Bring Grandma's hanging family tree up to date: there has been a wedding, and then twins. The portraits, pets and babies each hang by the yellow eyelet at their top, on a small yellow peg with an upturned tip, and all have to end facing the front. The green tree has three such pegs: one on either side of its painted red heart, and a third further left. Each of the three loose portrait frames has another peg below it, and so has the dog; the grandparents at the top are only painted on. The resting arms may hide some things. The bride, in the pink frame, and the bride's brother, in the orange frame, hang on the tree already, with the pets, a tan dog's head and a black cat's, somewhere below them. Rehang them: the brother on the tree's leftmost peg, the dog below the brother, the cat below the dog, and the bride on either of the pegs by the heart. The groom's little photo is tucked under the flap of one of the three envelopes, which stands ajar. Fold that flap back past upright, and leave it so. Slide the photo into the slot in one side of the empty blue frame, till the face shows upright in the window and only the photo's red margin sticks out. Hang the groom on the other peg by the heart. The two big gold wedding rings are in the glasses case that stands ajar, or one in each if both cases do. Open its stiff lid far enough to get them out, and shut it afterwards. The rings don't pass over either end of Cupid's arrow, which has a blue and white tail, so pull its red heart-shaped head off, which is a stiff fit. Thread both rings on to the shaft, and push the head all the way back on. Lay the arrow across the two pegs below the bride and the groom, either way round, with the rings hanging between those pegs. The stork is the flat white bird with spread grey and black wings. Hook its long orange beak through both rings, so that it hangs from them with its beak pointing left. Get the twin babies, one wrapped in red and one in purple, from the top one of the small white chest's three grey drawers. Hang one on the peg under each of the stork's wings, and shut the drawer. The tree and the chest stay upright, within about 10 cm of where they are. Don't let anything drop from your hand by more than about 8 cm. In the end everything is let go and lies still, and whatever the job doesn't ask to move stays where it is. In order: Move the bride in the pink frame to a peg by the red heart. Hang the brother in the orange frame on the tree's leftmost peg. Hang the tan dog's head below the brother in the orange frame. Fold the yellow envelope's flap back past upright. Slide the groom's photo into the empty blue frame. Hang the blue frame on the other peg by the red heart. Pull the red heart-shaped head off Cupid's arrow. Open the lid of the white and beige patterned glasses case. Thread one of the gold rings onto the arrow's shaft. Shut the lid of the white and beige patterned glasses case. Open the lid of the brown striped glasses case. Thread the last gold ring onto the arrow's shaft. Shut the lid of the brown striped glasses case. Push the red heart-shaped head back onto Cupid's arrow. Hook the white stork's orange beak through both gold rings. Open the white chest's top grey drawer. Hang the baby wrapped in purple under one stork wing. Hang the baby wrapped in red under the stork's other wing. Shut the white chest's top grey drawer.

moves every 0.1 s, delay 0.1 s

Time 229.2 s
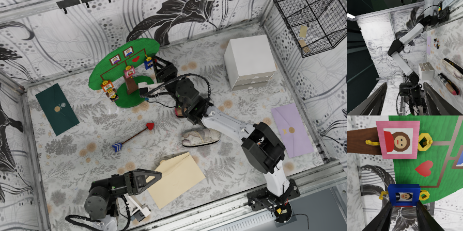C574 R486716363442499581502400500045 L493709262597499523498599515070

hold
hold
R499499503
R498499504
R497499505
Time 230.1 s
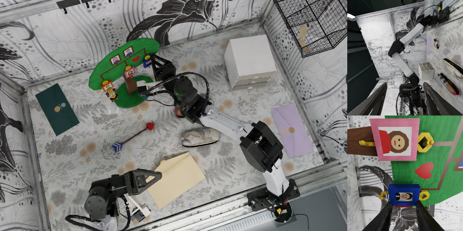C574 R484715364442499581502400500045 L493709262597499523498599515070

R501501503
R501501503
R501501503
R501501503
R501501502
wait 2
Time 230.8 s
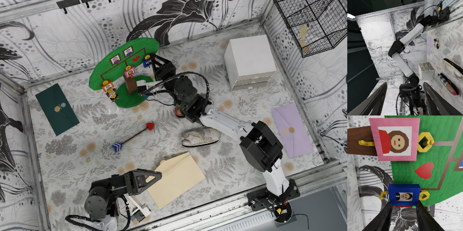C574 R484715365442499581502400500045 L493709262597499523498599515070

hold
R501501501499501500490
R501501500499502500490
R502502500499503500490
R502501499499504501490
R502502498499505501490
R503502498499506501490
R503502498499507501490
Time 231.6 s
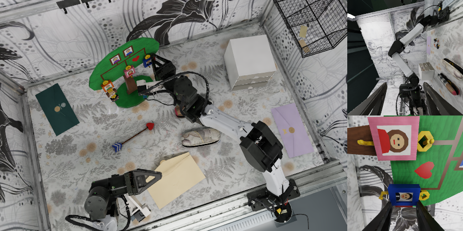C574 R485715365443499582503400501045 L493709262597499523498599515070

R503502497499507501490
R503501497499507501490
R503500497499507501490
R504500497499507501490
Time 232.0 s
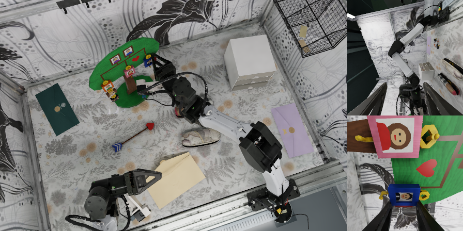C574 R485716365447499585503400501045 L493709262597499523498599515070

R504500497499507501490
R504501497499507501490
R503501496499507501490
R503501496499507501490
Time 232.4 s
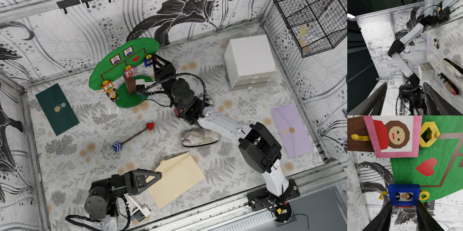C574 R486716364450499586503400501045 L493709262597499523498599515070

R503501496499507501490
R502501497499505501490
R501501497499504500490
R500501497
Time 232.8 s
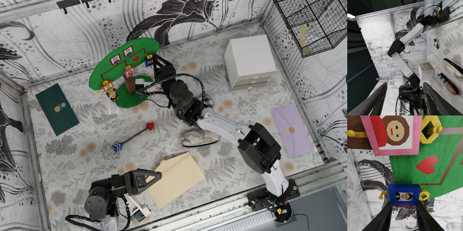C574 R487716364454499589504400502045 L493709262597499523498599515070

R500501497
R500501497
R500500497
R500500497
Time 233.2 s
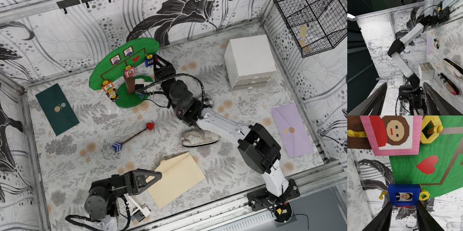C574 R487716364455500589504400502045 L493709262597499523498599515070

R500500497
R500500497
R499500497
R499500497
R499500497
R499500497
R499500497
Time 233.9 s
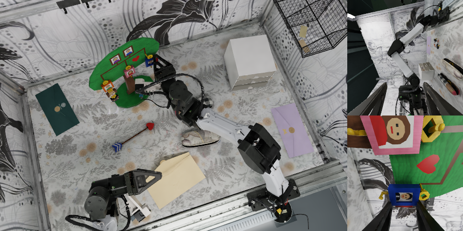C574 R487716364456500590504400502045 L493709262597499523498599515070

R499500497
R499500497
R498499497
R499499497
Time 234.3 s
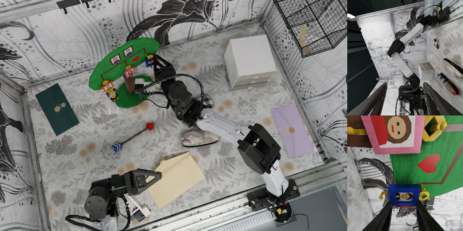C574 R487716364457500590504400502045 L493709262597499523498599515070

R499499498
R499499498
R498499497
R498499497
R498499498
R498499498
R499499498
R499499498
R499499498
R499499498
R498499498
R498499498
R499499498
R499499498
R499499498
R499499498
R499499498
R499499498
R499499498
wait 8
R500498500
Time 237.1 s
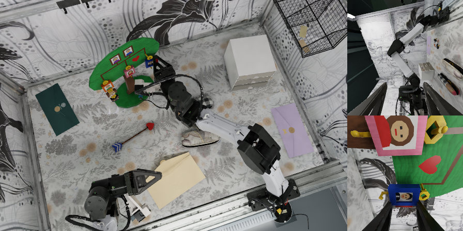C574 R487717364457501590504400503045 L493709262597499523498599515070

R500497500
R500497500
R500497500501499501490
R499497500501498501490
R499497500
R499497501501497500490
R500497502501497500490
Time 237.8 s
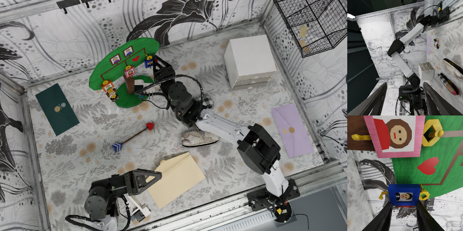C574 R486716363455500590504400502045 L493709262597499523498599515070

R500497502501497500490
R500497502501497499490
R500497502501497499490
R501497502
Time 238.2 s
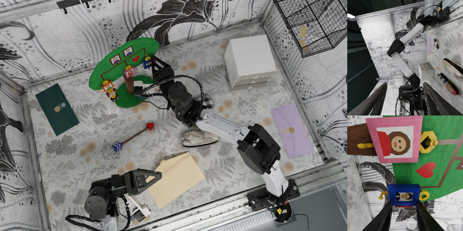C574 R485716363452500588504400502045 L493709262597499523498599515070

R503497503
R504497504
R505497504
R505497504
